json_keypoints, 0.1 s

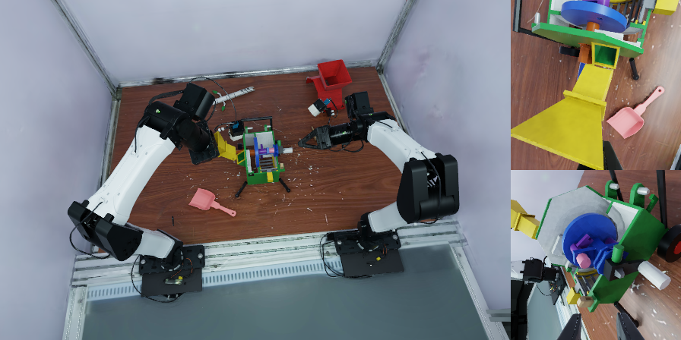R 273 -131 176, 11 89 -45, 46 -44 -77, 25. L 230 140 247, 25 -24 -94, -96 -21 -20, 3. Camera -199 45 936, 46 -2 -89, -9 -100 -2
{"right": {"points": [259.5, -237.7, 229.2, 262.1, -121.0, 193.3, 282.9, -141.1, 158.3]}, "left": {"points": [200.6, 168.0, 359.6, 219.2, 137.2, 244.5, 241.1, 142.1, 249.0]}}

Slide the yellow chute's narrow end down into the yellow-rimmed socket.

{"right": {"points": [259.5, -237.7, 228.9, 262.1, -121.0, 193.0, 282.9, -141.1, 158.0]}, "left": {"points": [199.7, 164.4, 353.5, 221.3, 136.4, 238.4, 240.3, 140.9, 242.6]}}
